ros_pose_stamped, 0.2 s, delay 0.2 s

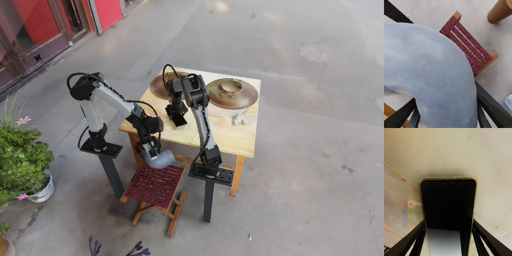R 333 -11 501, 11 10 -99, 65 -76 0, 77. L 19 23 488, -19 -21 -96, -68 73 -3, 79. Camera -657 -395 1408, 70 20 -69, 27 -96 -1
right_pose: {position: {x: 0.3326, y: -0.0115, z: 0.5012}, orientation: {x: -0.935, y: -0.346, z: -0.071, w: 0.027}}
right_gripper: {position: 0.0774}
left_pose: {position: {x: 0.0188, y: 0.0228, z: 0.4881}, orientation: {x: 0.361, y: -0.921, z: 0.066, w: 0.126}}
left_gripper: {position: 0.0786}

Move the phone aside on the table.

right_pose: {position: {x: 0.3373, y: -0.0081, z: 0.5244}, orientation: {x: -0.934, y: -0.345, z: -0.090, w: 0.033}}
right_gripper: {position: 0.0365}
left_pose: {position: {x: 0.0188, y: 0.0228, z: 0.4881}, orientation: {x: 0.361, y: -0.922, z: 0.066, w: 0.127}}
left_gripper: {position: 0.0383}
